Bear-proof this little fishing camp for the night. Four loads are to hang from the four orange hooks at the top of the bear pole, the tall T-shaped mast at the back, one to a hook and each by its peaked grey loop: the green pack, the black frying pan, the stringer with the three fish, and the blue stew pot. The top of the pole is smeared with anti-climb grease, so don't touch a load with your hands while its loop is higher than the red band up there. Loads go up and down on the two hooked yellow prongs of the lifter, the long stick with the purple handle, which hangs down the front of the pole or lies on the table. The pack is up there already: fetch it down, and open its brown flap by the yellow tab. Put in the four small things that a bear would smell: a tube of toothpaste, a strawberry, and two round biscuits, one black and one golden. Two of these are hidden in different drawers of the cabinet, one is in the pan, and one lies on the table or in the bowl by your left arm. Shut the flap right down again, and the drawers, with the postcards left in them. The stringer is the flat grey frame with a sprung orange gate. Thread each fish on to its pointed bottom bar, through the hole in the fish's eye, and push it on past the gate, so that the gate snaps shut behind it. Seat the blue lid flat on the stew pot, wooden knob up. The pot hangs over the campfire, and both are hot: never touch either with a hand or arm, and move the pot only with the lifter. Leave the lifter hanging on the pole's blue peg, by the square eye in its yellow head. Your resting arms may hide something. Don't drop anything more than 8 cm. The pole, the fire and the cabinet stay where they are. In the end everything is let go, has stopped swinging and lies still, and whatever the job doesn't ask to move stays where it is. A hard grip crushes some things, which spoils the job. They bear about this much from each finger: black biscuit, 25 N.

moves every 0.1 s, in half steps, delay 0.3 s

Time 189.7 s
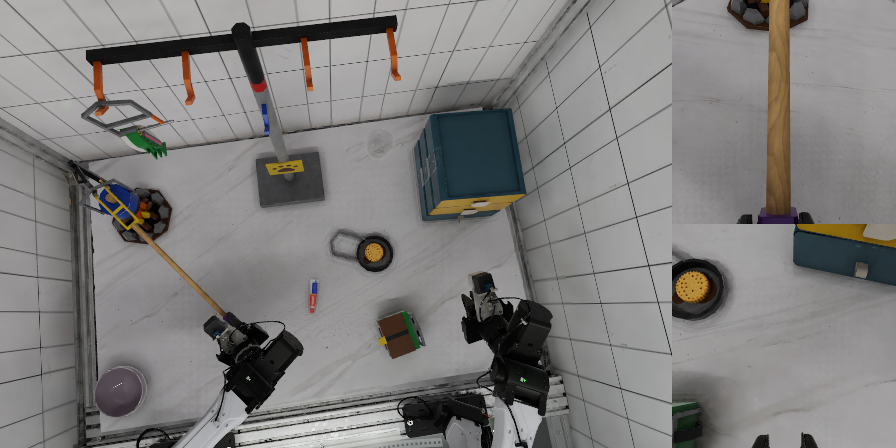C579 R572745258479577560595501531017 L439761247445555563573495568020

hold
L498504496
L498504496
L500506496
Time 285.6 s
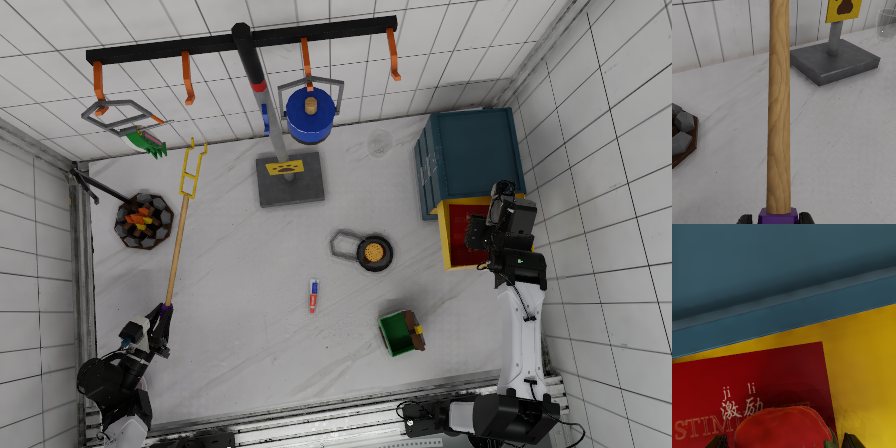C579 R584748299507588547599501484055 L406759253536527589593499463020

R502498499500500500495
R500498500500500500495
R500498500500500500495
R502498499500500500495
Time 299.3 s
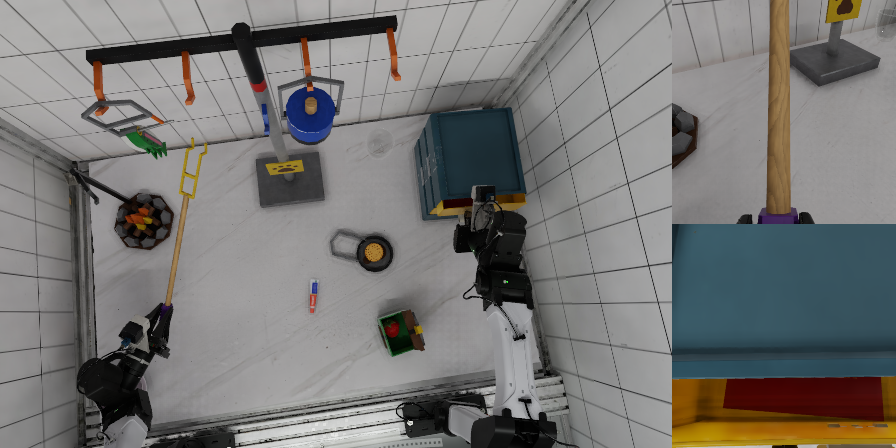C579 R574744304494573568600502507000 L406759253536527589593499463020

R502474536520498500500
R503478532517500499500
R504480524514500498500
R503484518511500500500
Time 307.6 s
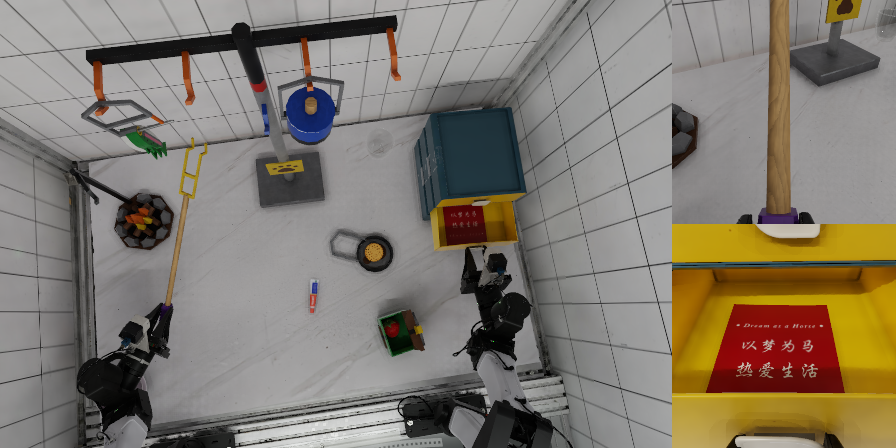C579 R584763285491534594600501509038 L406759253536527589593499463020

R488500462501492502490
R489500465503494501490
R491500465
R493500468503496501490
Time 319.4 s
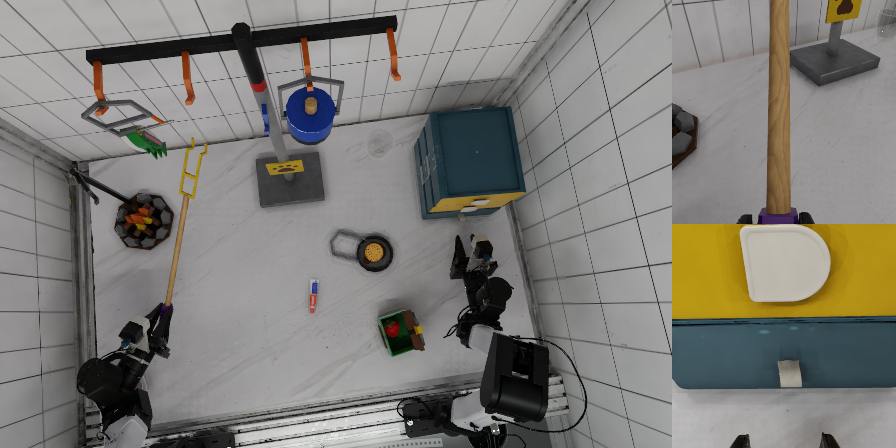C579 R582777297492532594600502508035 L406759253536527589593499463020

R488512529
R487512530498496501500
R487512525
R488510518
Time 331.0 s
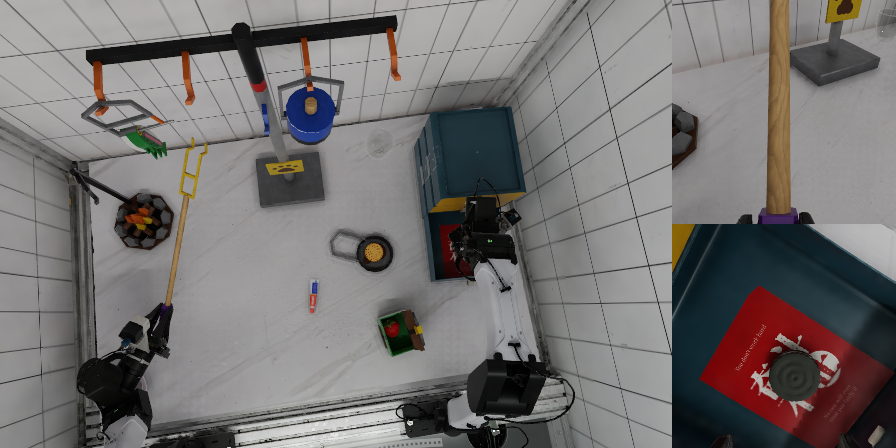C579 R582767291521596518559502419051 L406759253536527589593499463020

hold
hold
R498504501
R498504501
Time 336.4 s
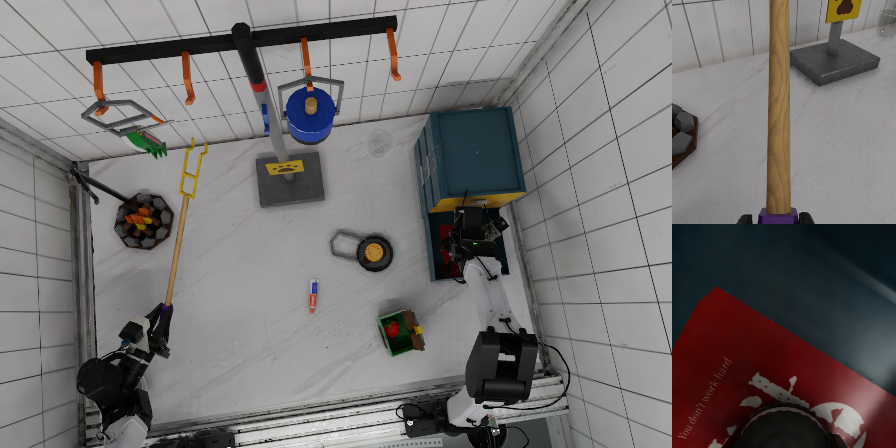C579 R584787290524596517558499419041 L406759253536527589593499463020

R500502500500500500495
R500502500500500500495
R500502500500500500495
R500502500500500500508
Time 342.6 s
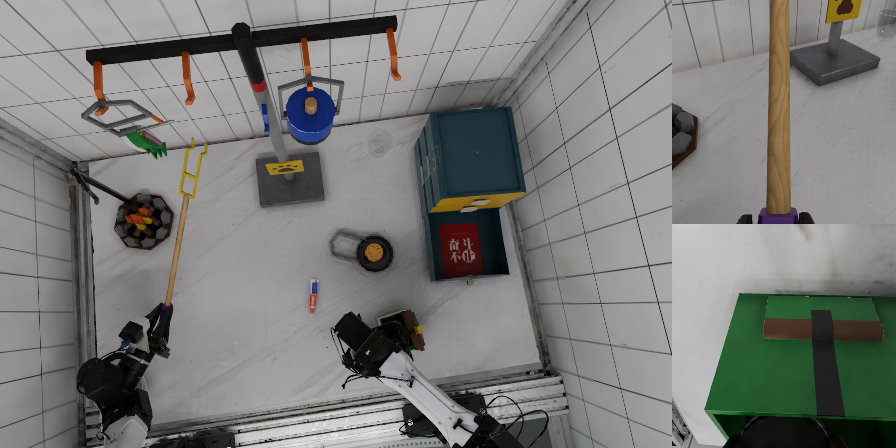C579 R540773233537592509468503595041 L406759253536527589593499463020

R496522511
R496518511
R494512511
R496510511
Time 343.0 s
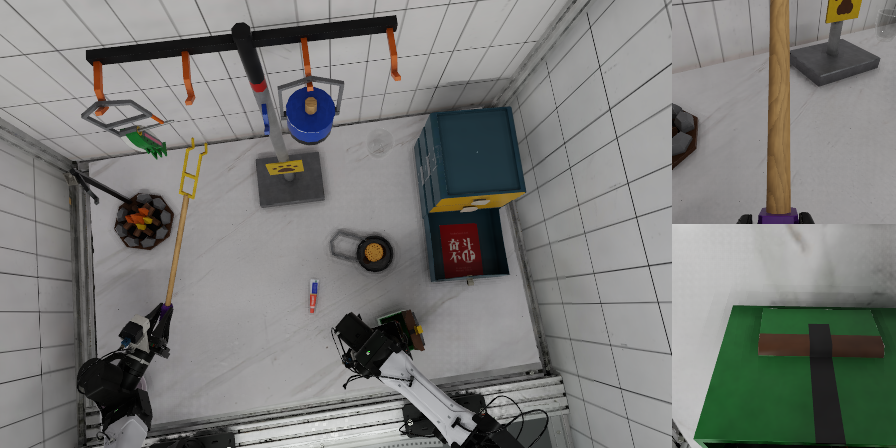C579 R540775233536593510468502595041 L406759253536527589593499463020

R498508510
R498508510
R498508510
R499506507
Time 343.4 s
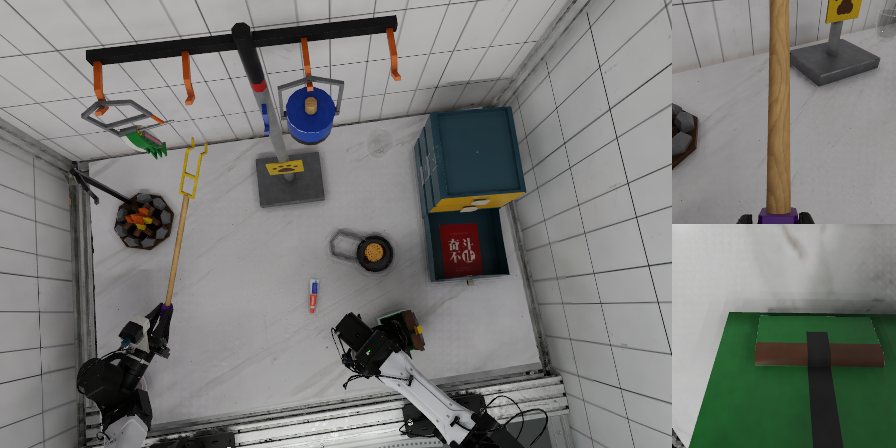C579 R540776233536593511468501595041 L406759253536527589593499463020

R500504504
hold
hold
hold
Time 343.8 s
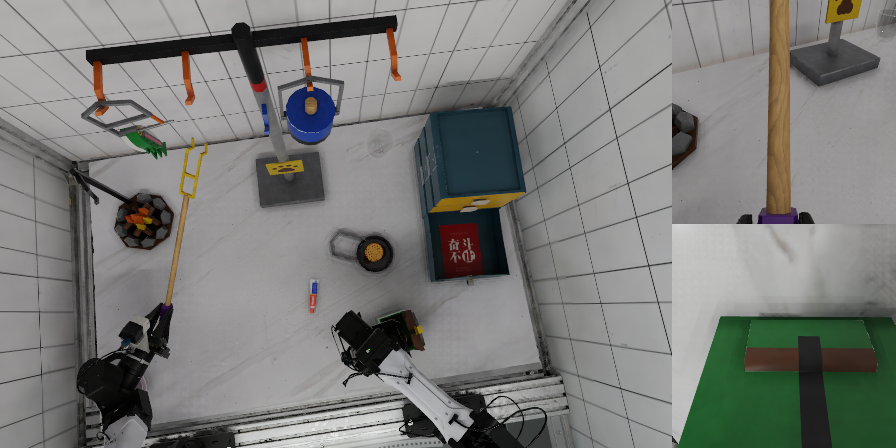C579 R540777234535593511469501595041 L406759253536527589593499463020

hold
R499500503500500500514
R498500505500500500509
R498500505
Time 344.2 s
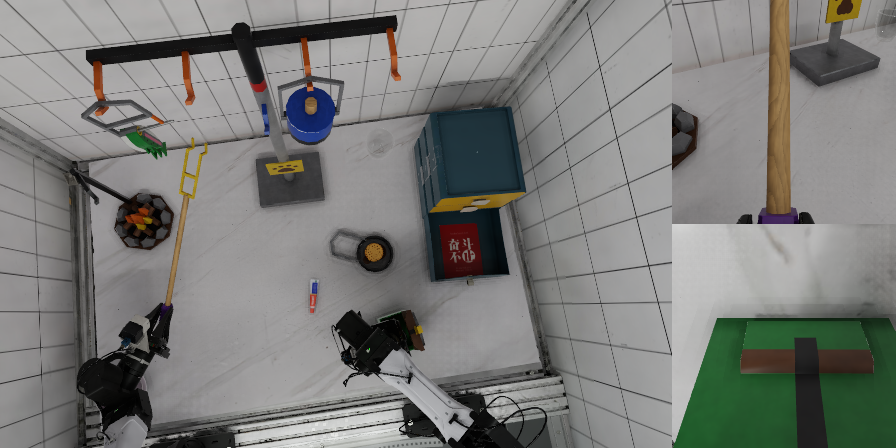C579 R539777234535593511469500595041 L406759253536527589593499463020

R497498503
R495498504
R495496504
R495496504
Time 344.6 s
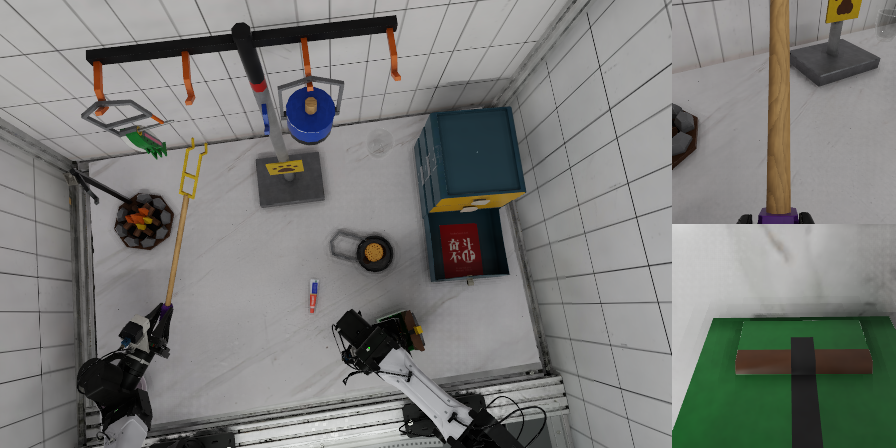C579 R540778234535593511469501595050 L406759253536527589593499463020

R495496504
R494474502
R493452503
R488428497
R488414488
R497434482
R506460478
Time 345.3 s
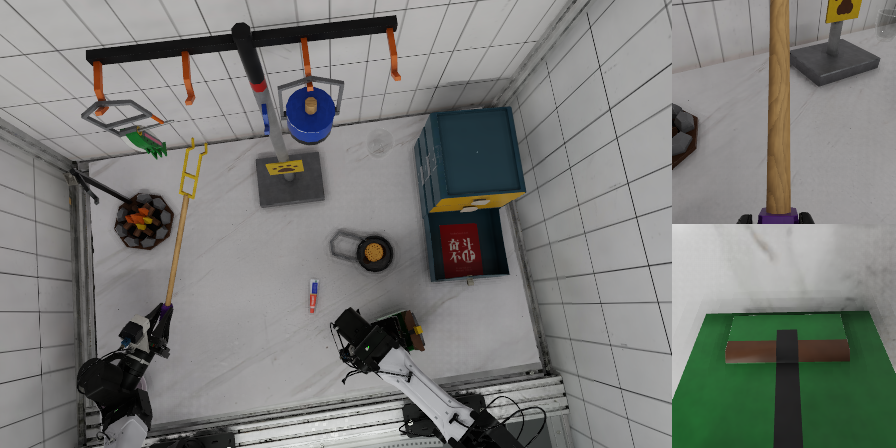C579 R538774236534593512469500595050 L406759253536527589593499463020

R515482478496502495500
R512488482
R507490486
R506490489
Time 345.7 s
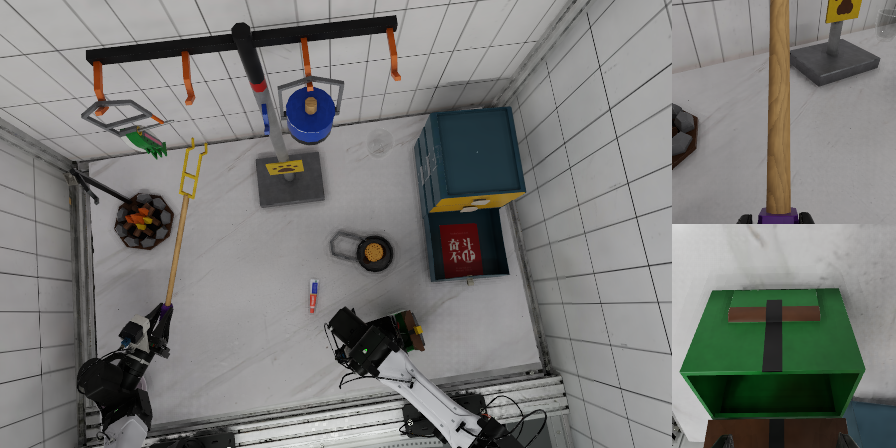C579 R536766236534593512468499595050 L406759253536527589593499463020

R505492491
R502494495
R500498496
hold
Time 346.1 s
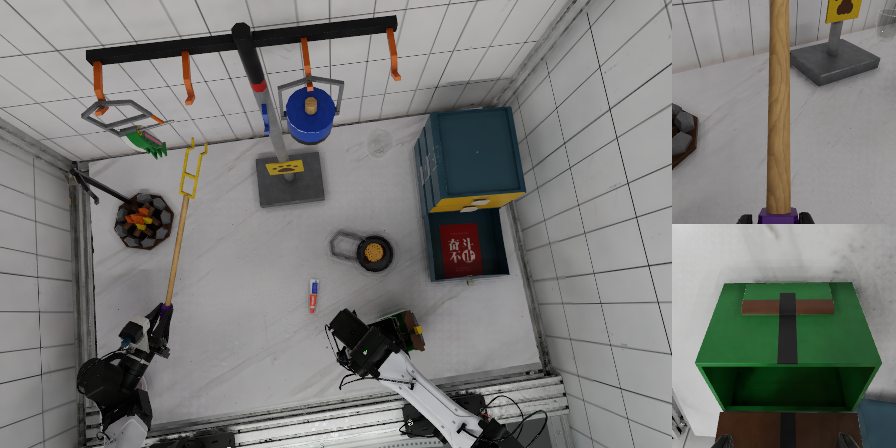C579 R537765235535593511468501595050 L406759253536527589593499463020

hold
hold
hold
R489478505504514514500
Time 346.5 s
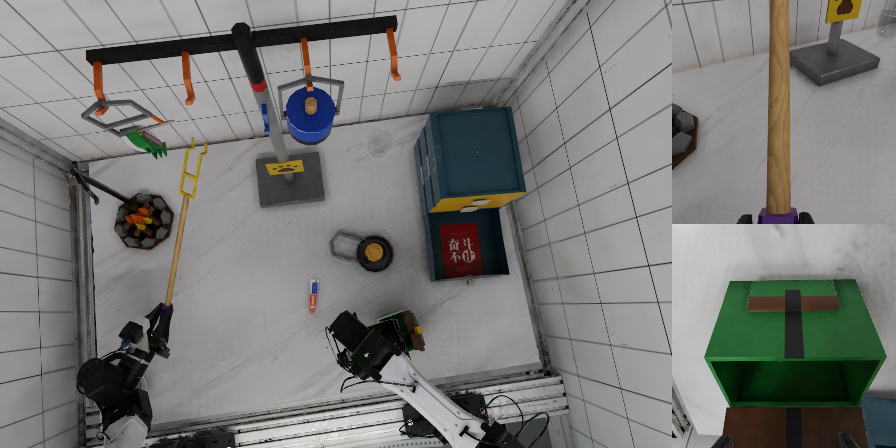C579 R537765234535593511469501595050 L406759253536527589593499463020

R475454508507526525500
R472444521513546545495
R475444533516560556495
R493454544515570561494
R494458557519574566494
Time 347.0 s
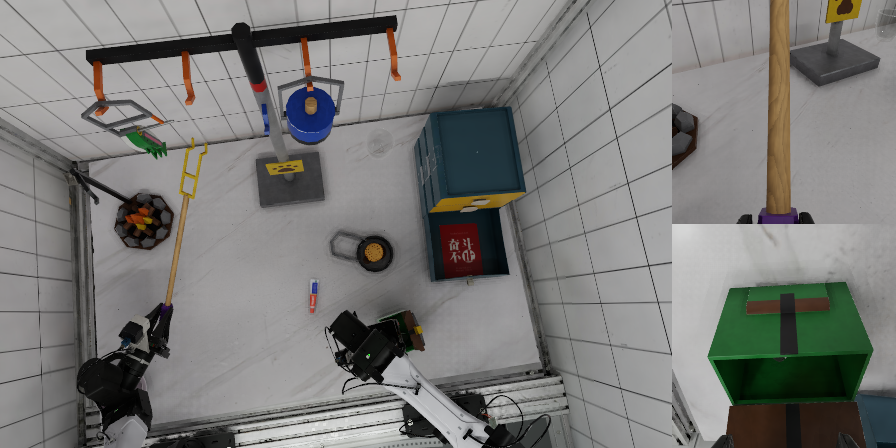C579 R535761235529595511475497597049 L406759253536527589593499463020

R505458572526576565494
R515458581529576564494
R534468585532578558494
R550478585529580553494
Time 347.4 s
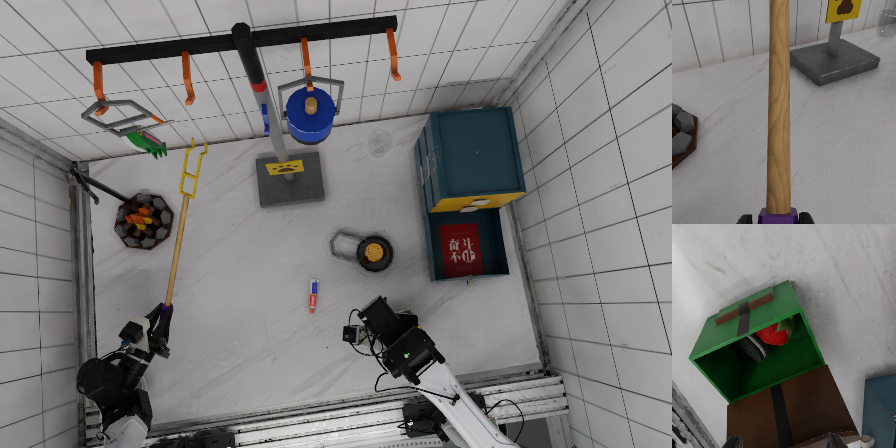C579 R537754240506599512513487598040 L406759253536527589593499463020

R564494588529582548494
R573502588531584546494
R584526584527586543494
R589540581526586541494
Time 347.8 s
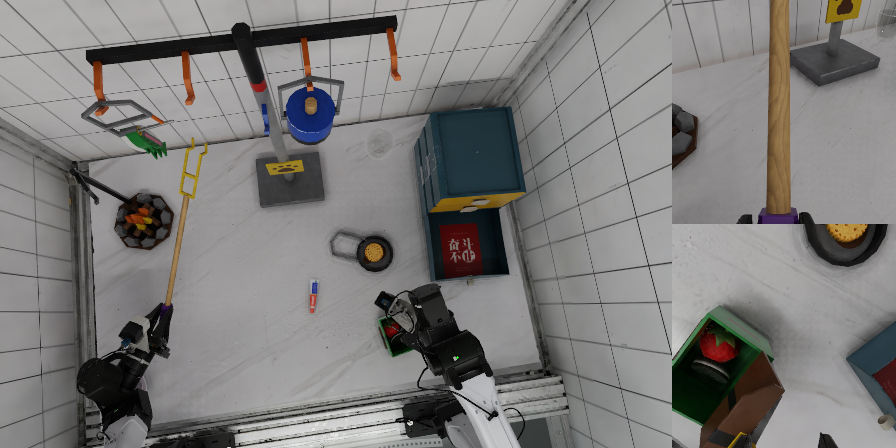C579 R546749249490596526557484581032 L406759253536527589593499463020

R594560571522580536494
R594572562522574530494
R586576552519560520494
R581580546518548512494
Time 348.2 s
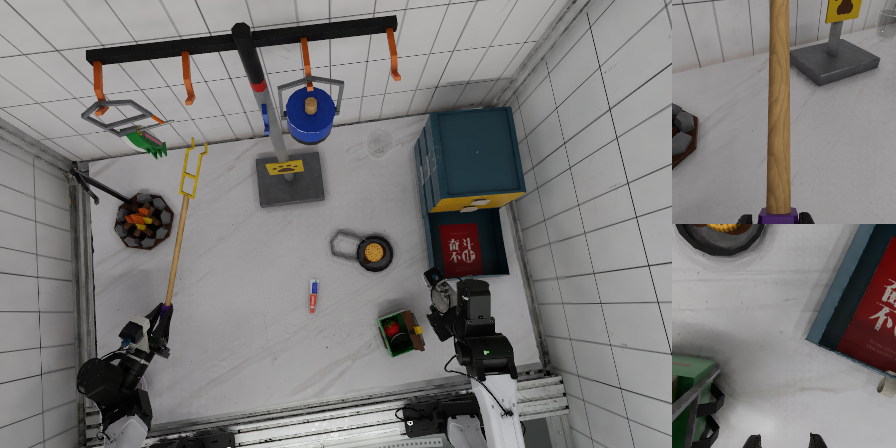C579 R561757256489592537589493544023 L406759253536527589593499463020

R553564553522528506494
R531550561527514502494
R509520587539506500495
R505500607548502501495
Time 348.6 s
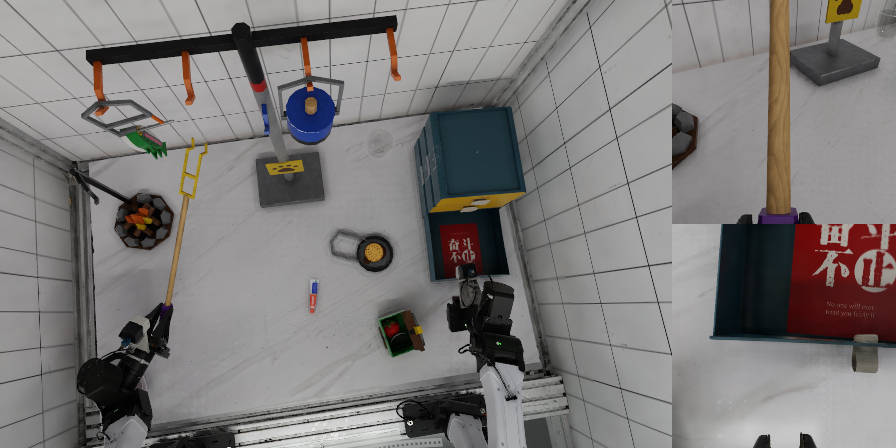C579 R575772258493591540599502513014 L406759253536527589593499463020

R500486626560502503495
R496478639567500504495
R495476641573500503500
R495468646578500504500
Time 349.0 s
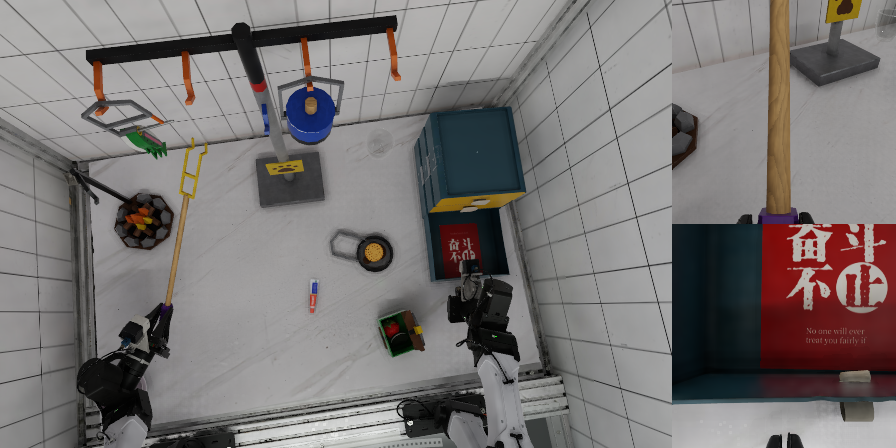C579 R577779265494587549600502508002 L406759253536527589593499463020

R495458650582500504500
R496446652584500503507
R495438650586500502500
R495432646588502501500
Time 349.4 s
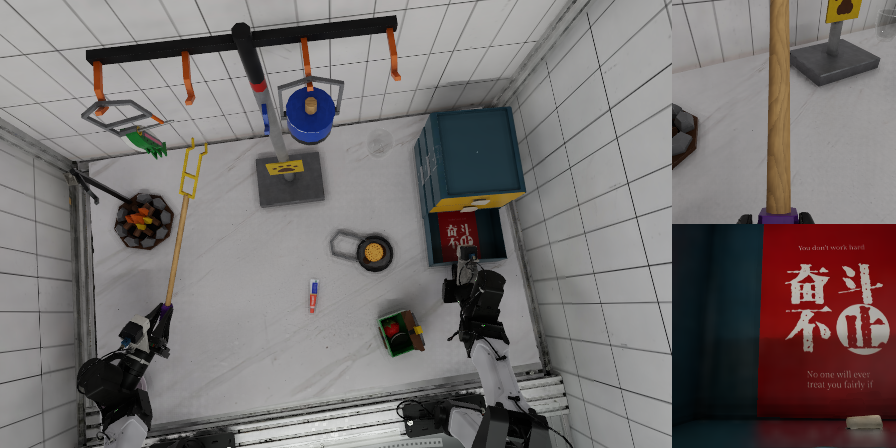C579 R575783280493574567600503508000 L406759253536527589593499463020

R496422632576502500500
R499412620565502500500
R505408587551502498500
R507422558540502498500
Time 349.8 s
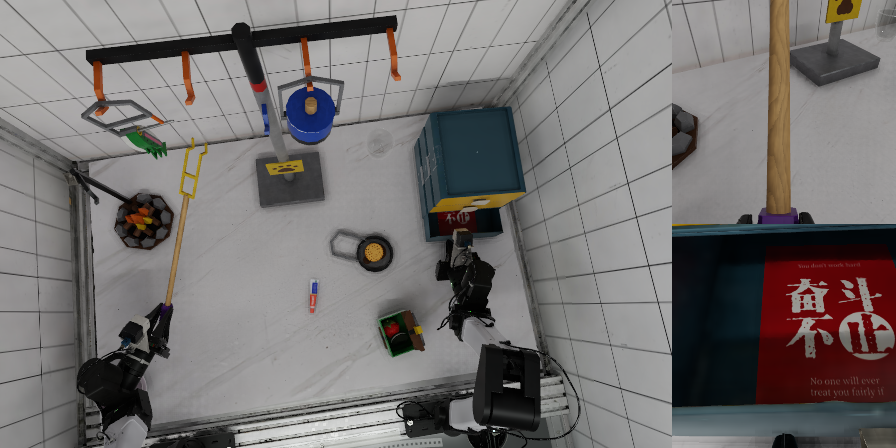C579 R574787296491556583600504508000 L406759253536527589593499463020

R506448530527502497500
R505464522521502498500
R506468519519502498500
R506468519519502498500
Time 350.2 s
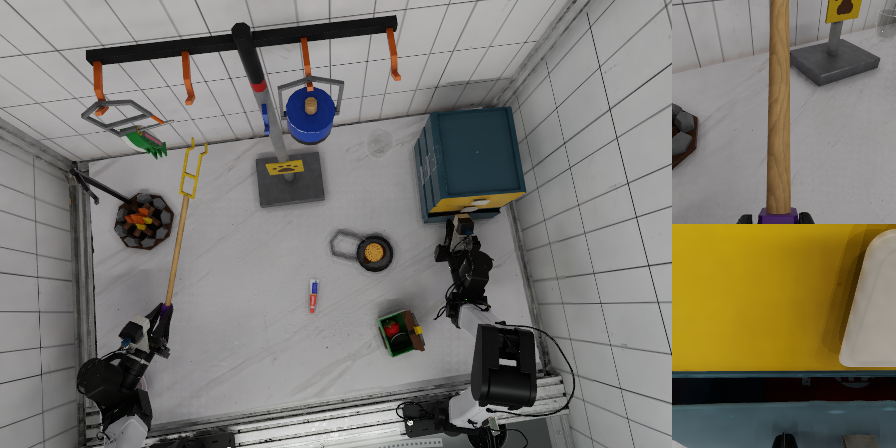C579 R573781307491541591600503509000 L406759253536527589593499463020

R505470517519502498500
R504472515516502497500
R504474514513502499500
R502480510508502499500
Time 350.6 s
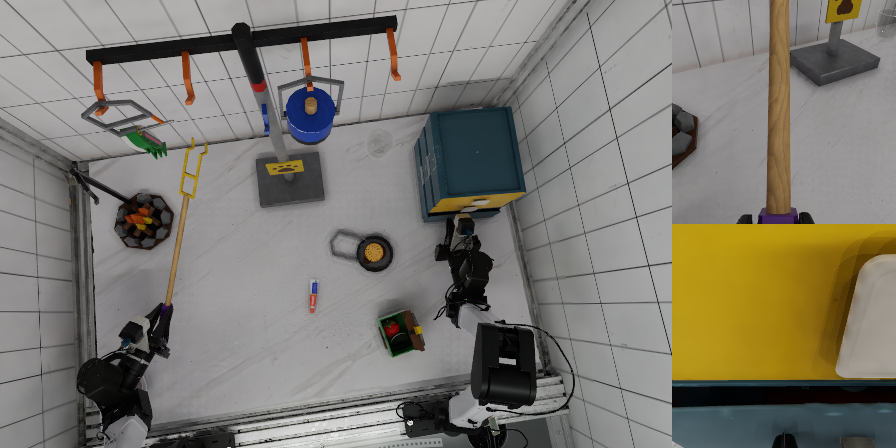C579 R573780308491539592600502509000 L406759253536527589593499463020

R502488504
hold
hold
hold
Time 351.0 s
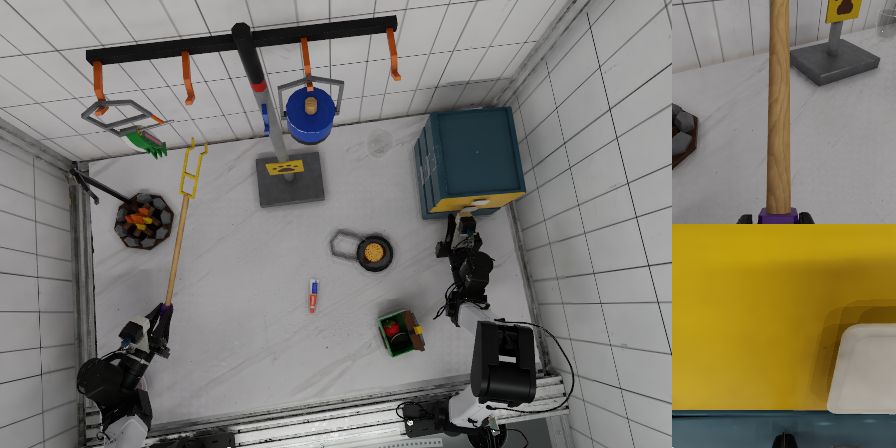C579 R573777310491534594600502509000 L406759253536527589593499463020

R500490459500498500514
R499482418498496501505
R474508394485482506500
R450530399476468510500
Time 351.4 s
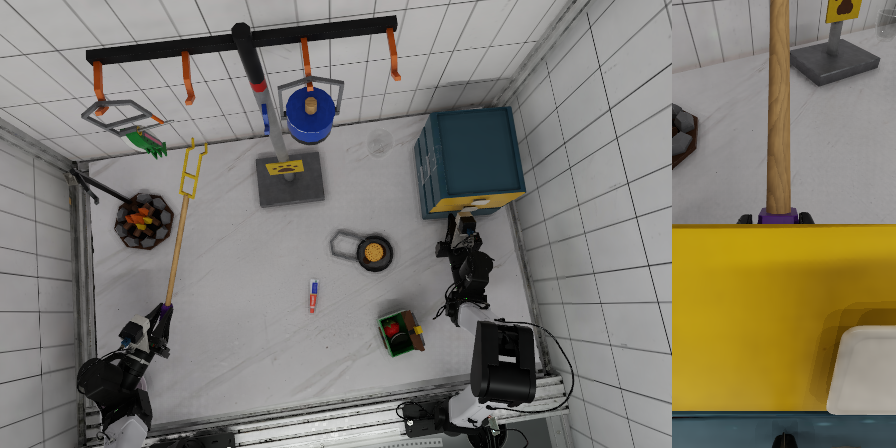C579 R573777309491533594600501509002 L406759253536527589593499463020

R434558402465458515515
R422586385452454516515
R422552401458460509527
R425508426468468503519
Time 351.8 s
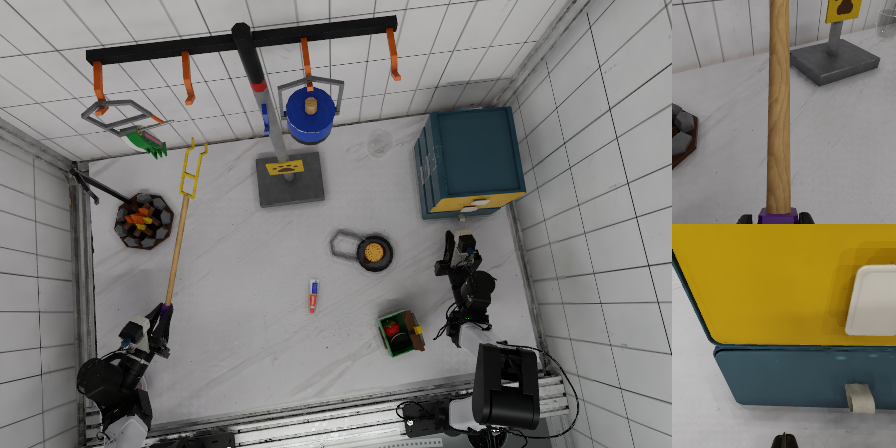C579 R570775297484536592599504515004 L406759253536527589593499463020

R420462471484474494521
R412446499493480488512
R408448520492484486515
R411454525489490485509
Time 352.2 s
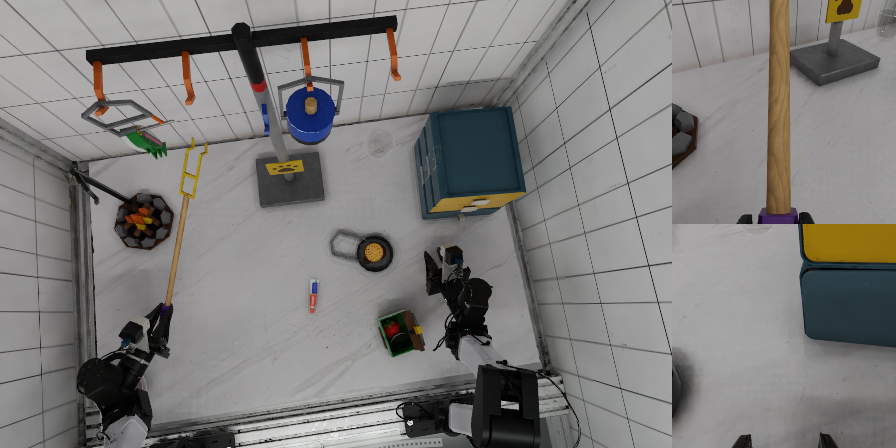C579 R559778287469546583595511530036 L406759253536527589593499463020

R405472517478492483511
R401488508466494482507
R419522489451500477500
R441556475438504472500
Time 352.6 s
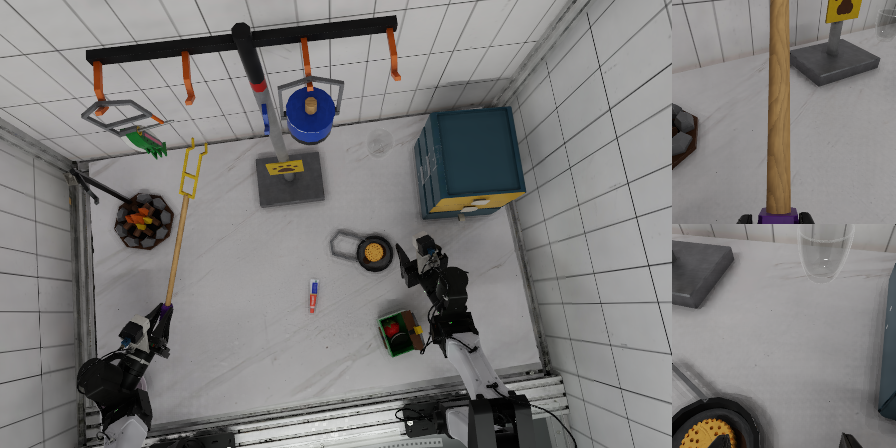C579 R542764292461545581591504541054 L406759253536527589593499463020

R481596456427510468500
R508614442424512465500
R528610434425514463500
R534600431430512463500
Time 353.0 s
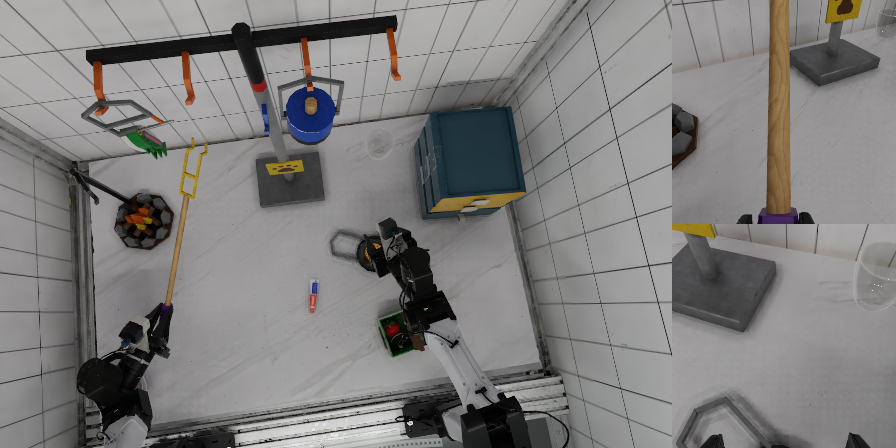C579 R524758296461556573589502545059 L406759253536527589593499463020

R529574442447508473500
R527554447462506482500
R522538456473504488500
R516526467479502492500
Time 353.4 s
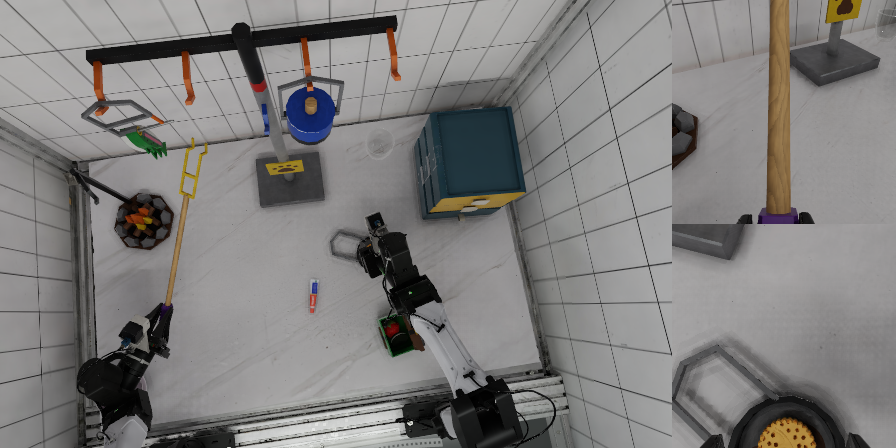C579 R524769292474579556592501540059 L406759253536527589593499463020

R512520473484500494500
R509518476485500496500
R509516481488500497500
R506512484490500498500
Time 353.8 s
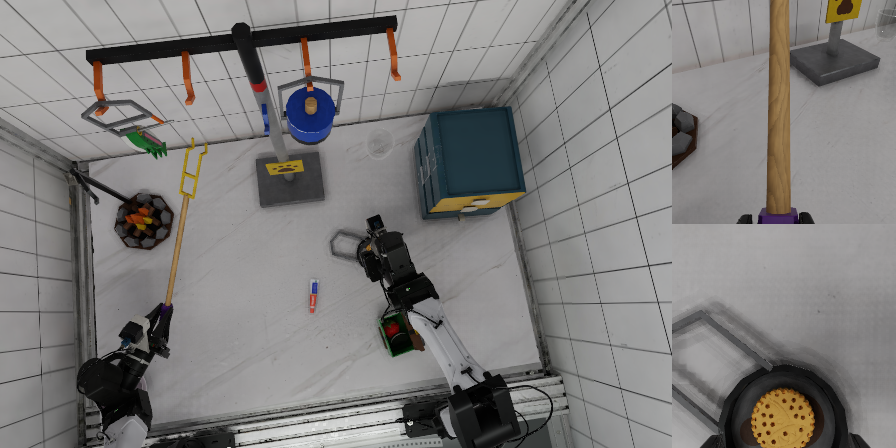C579 R526773289479585549593500538059 L406759253536527589593499463020

R503508492
R501502497
hold
hold
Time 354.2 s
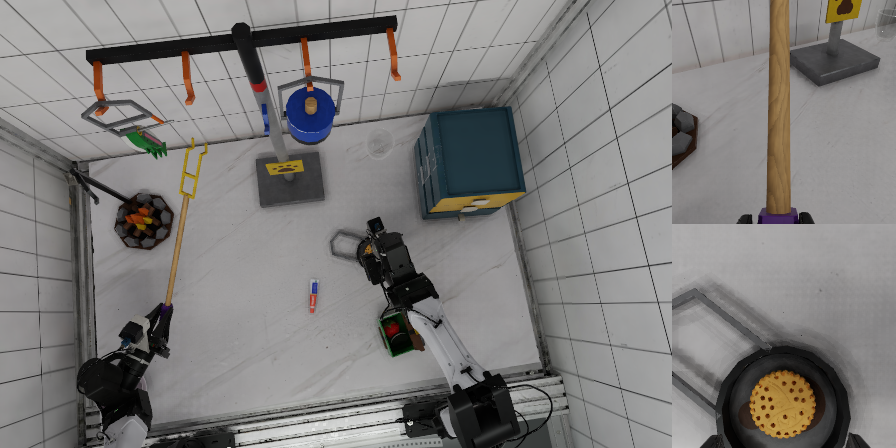C579 R527775286481587545593500538059 L406759253536527589593499463020

hold
R495520509
R490538513
R487544514
R490542511
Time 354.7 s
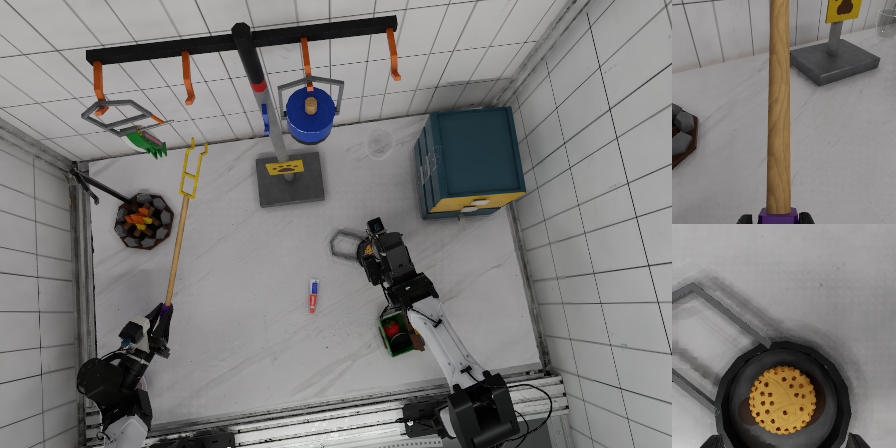C579 R527775286482588544593500538059 L406759253536527589593499463020

R491532508
R493530503
R495528498
R496528495
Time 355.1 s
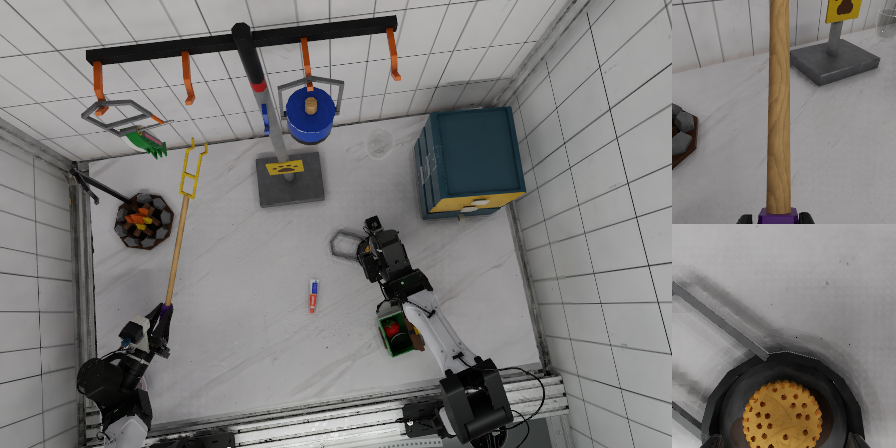C579 R526781288482588543593501537059 L406759253536527589593499463020

R498528494
R498530494
R499532492
R499530492
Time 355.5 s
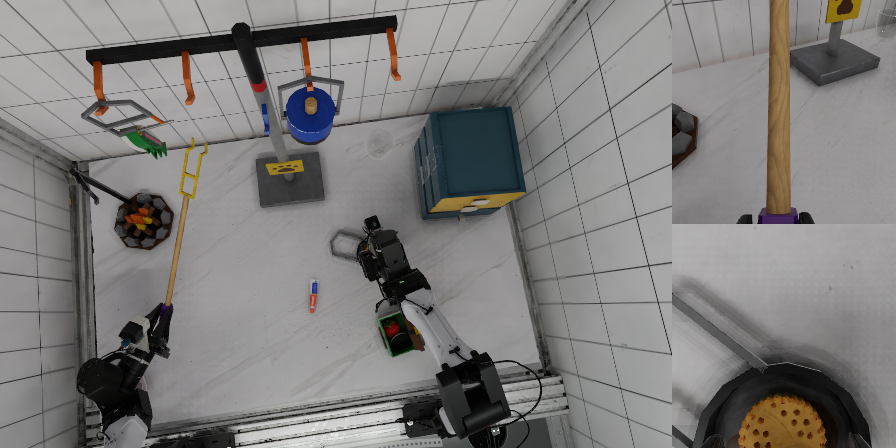C579 R526784289481588544593501537059 L406759253536527589593499463020

R499522492
R497516493
R497512493
R499512492
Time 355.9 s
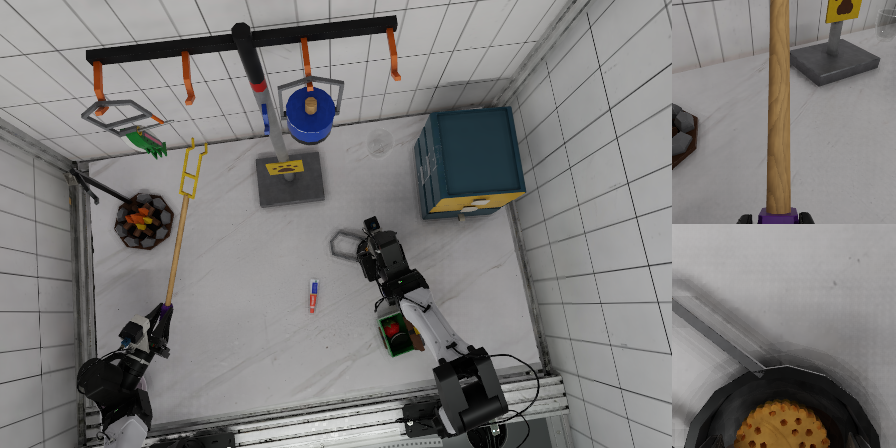C579 R526787289481588544593501537059 L406759253536527589593499463020

R498514490
R498514490
R499512492
R499506494
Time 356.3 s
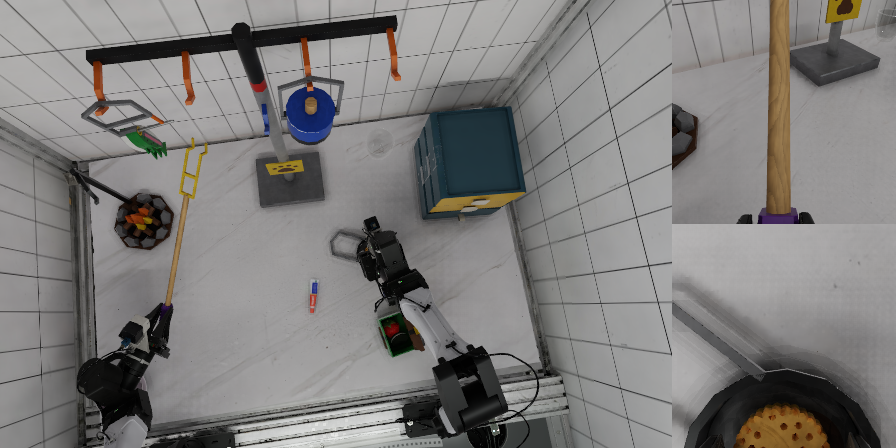C579 R526787289481587545593501537059 L406759253536527589593499463020

R499502498
hold
hold
hold
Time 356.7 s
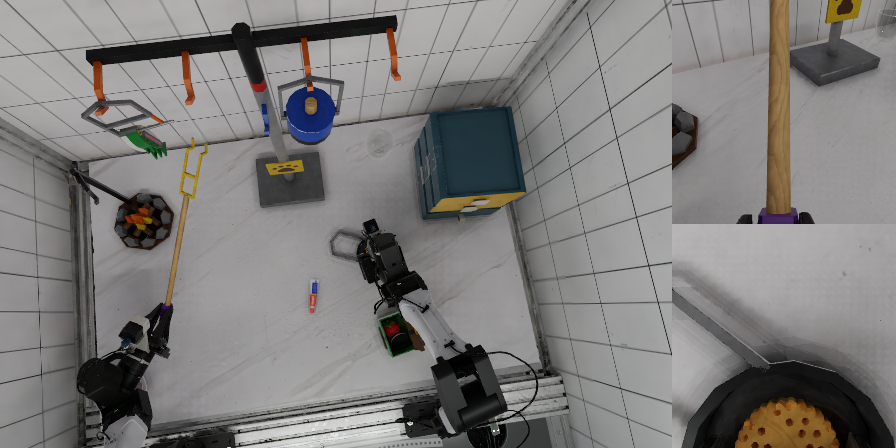C579 R526788288481588544593501538059 L406759253536527589593499463020

hold
R502500499500500500495
R502500499500500500495
R500500500500500500495
R501498502500500500495
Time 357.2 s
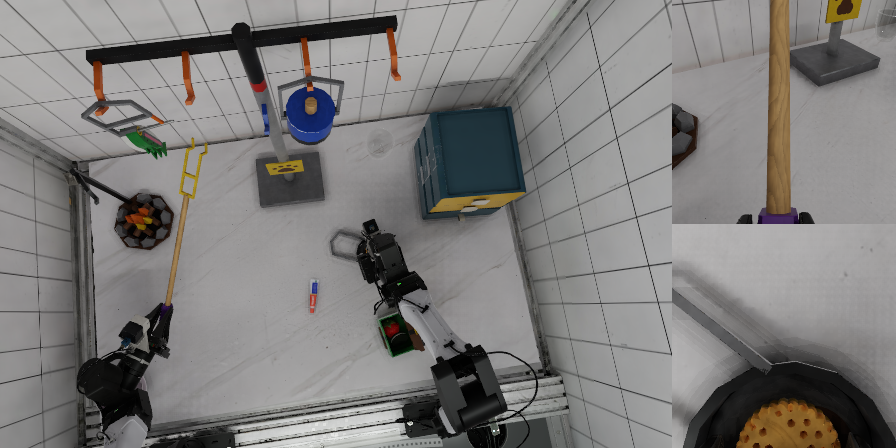C579 R525788288481588544593501538059 L406759253536527589593499463020

R501498502500500500495
R501498502500500500495
R501498502502500499495
R501498502502500499495
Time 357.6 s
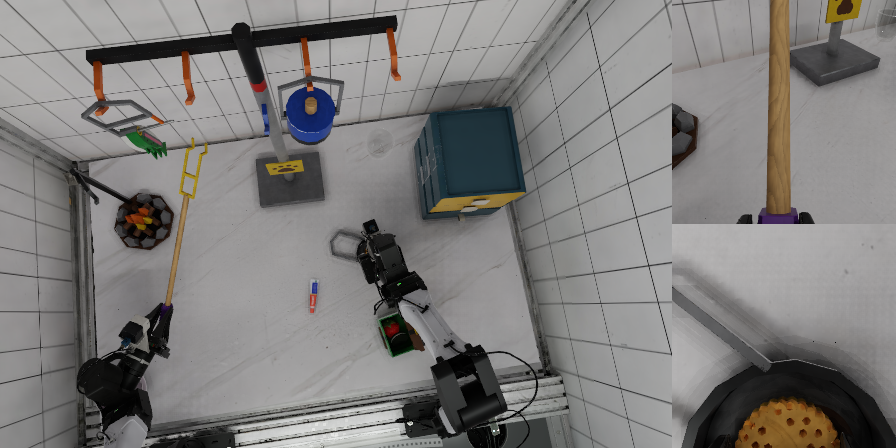C579 R525789288481588544593501538051 L406759253536527589593499463020

R501498502500500500495
R500498500500500500495
R500498500500500500495
R500466500500500500508
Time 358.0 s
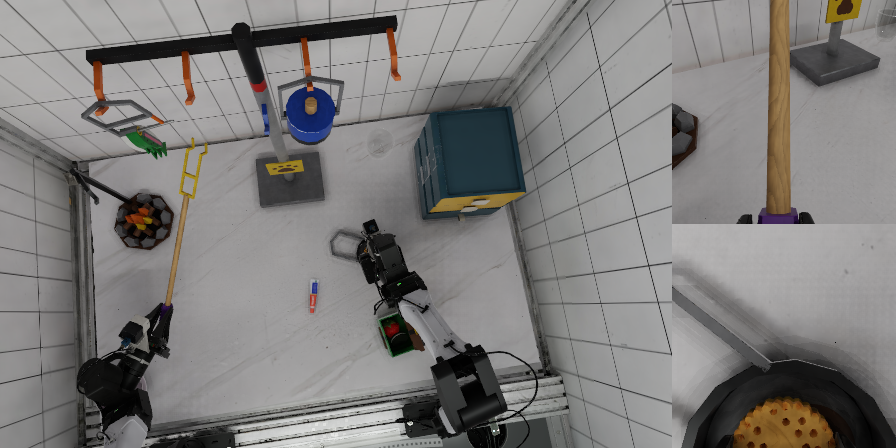C579 R525789288481588544593501538047 L406759253536527589593499463020

R500434500
R500396500
R498362505
R498372479499486492500
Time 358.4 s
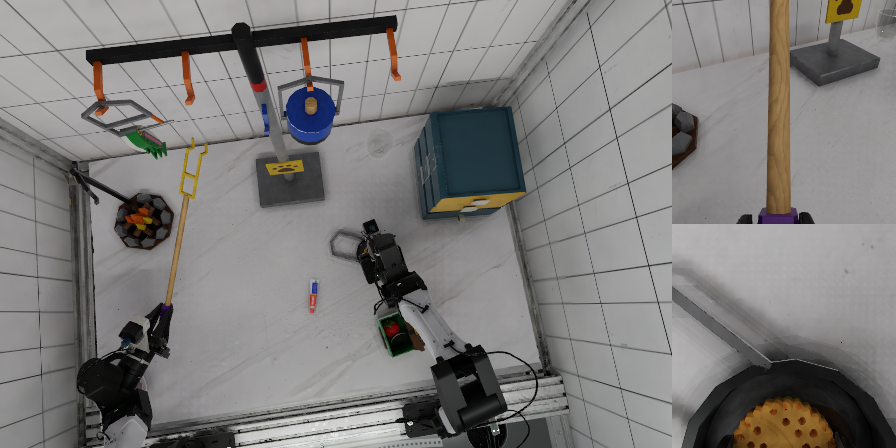C579 R526788287481588543593501538047 L406759253536527589593499463020

R500404445489472481500
R504452403477450466500
R508478377472434455500
R515482372472424451500
